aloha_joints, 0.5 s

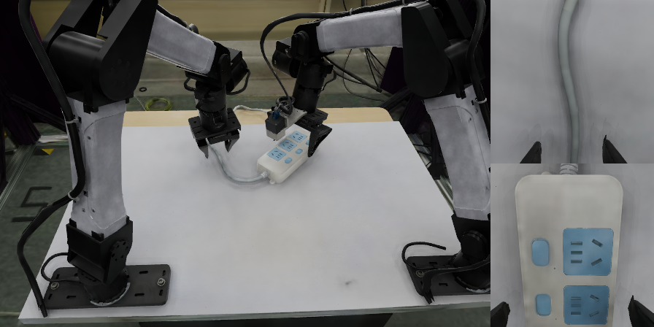R joints 34 129 105 -70 -14 -103, 323 -45 40, -20 17 -97, 69 72 -1, 92. L joints -30 109 71 -46 -3 -49, 318 134 28, 13 -1 -99, 33 -94 6, 46. Camera -286 95 562, 72 -3 -69, -4 -100 1
[-0.531, 1.895, 1.245, -0.809, -0.047, -0.861, 0.50, 0.590, 2.250, 1.826, -1.227, -0.243, -1.790, 1.00]

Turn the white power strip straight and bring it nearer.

[-0.538, 1.941, 1.267, -0.781, -0.044, -0.868, 0.50, 0.592, 2.290, 1.830, -1.218, -0.265, -1.790, 1.00]
